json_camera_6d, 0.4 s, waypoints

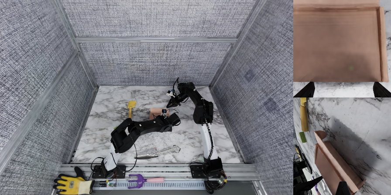R 172 75 989, -72 58 37, 62 30 72, 0. L 117 209 908, 4 18 98, 100 8 -6, 78. Camera 881, 0 -64 -77
{"right": {"position": [0.172, 0.075, 0.989], "rotation": [-0.308, -0.752, 0.583, 0.622, 0.305, 0.722], "gripper": 0.000}, "left": {"position": [0.117, 0.209, 0.908], "rotation": [0.084, -0.981, 0.174, 0.995, 0.075, -0.058], "gripper": 0.078}}

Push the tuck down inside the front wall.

{"right": {"position": [0.172, 0.081, 0.981], "rotation": [-0.308, -0.723, 0.618, 0.618, 0.343, 0.708], "gripper": 0.000}, "left": {"position": [0.114, 0.222, 0.913], "rotation": [0.097, -0.975, 0.200, 0.995, 0.089, -0.049], "gripper": 0.078}}
